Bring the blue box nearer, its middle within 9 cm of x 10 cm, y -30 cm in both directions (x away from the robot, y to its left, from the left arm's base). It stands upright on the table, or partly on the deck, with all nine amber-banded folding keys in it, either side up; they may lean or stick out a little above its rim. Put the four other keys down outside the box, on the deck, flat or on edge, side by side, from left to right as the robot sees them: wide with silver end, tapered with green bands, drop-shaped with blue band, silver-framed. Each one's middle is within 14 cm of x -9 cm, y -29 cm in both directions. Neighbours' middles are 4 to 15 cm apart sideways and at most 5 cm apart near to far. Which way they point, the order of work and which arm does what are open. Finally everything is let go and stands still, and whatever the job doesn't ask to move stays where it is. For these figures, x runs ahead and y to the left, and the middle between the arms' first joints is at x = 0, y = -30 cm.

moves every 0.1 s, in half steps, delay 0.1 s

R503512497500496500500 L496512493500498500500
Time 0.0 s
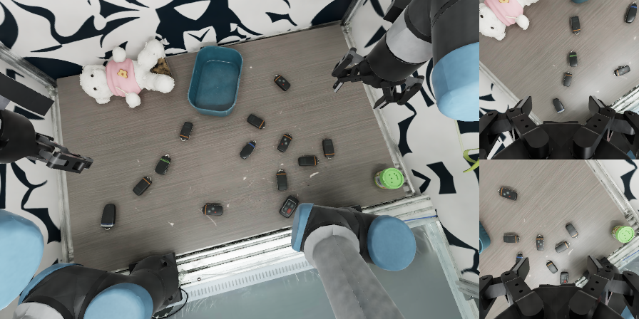C578 R564614309500600496589498454085 L418607276500600505588503453085

R507524496500492500500 L491522488500496500500
R517564488502480500469 L475558467498488500476
R527596482502472500469 L464586451498480500476
R533628473502462500471 L451616435496474499478
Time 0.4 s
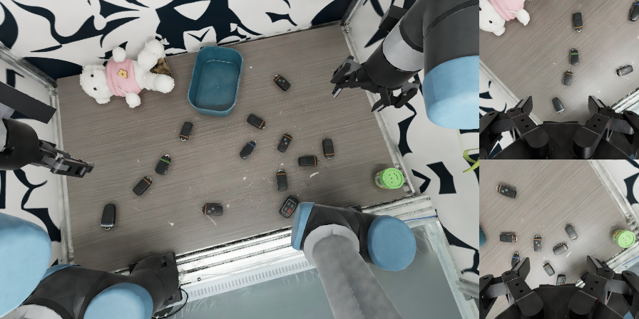C578 R566620308501600497592498461075 L415613273499600505590503457076

R535634471501458502486 L447624434496472499493
R536642469501456502500 L442630433496472499500
R536640469501456502500 L444630433496472499500
R533634471502460500500 L450630423496472499500
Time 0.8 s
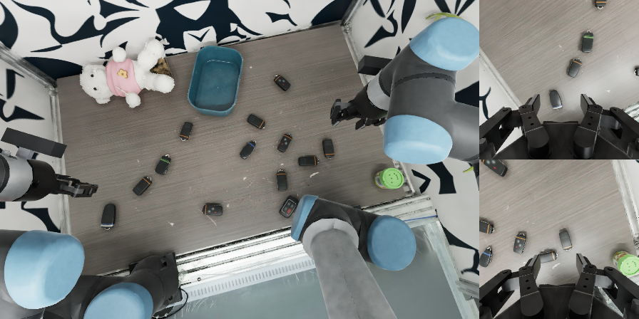C578 R573644304500600499599500486054 L406634262499600503596502473061

R531624472502462500500 L459630410496472499500
R521588478502474500500 L469622411496474499500
R512560484500482502500 L476614418497476497500
R502526490500494502500 L484580445497482497500
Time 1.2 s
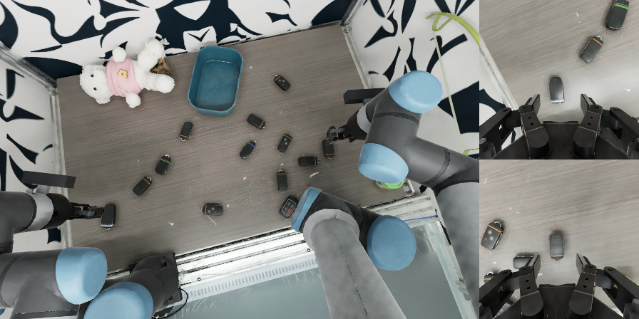C578 R578663300501600501600499507053 L398657247499600501599501490061

R499514494 L490554463498488500500
R497504495 L496524483
R497504495 L498514489
R497504495 L501504494
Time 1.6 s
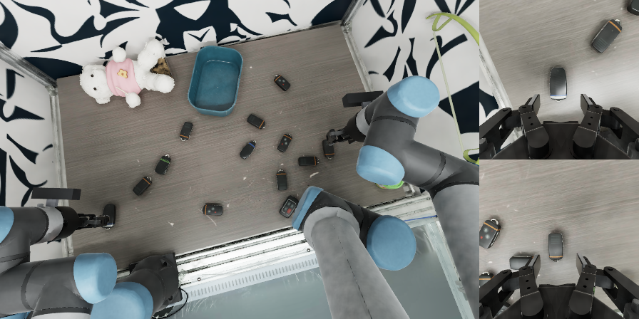C578 R578665300500600501600500509053 L396665242500600500600500497061

R499504496 L501504496
R499504498 L501504494
L501504496
L501502496
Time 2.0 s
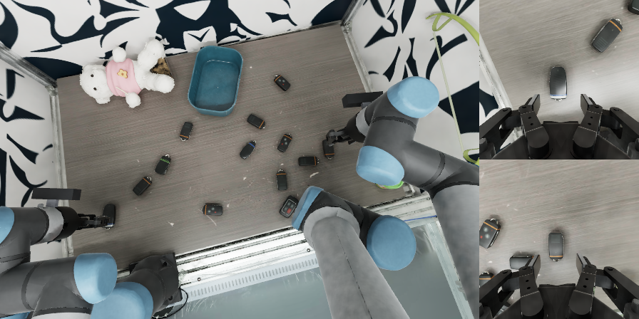C578 R578666299500600500600500509053 L396666241500600500600500497061

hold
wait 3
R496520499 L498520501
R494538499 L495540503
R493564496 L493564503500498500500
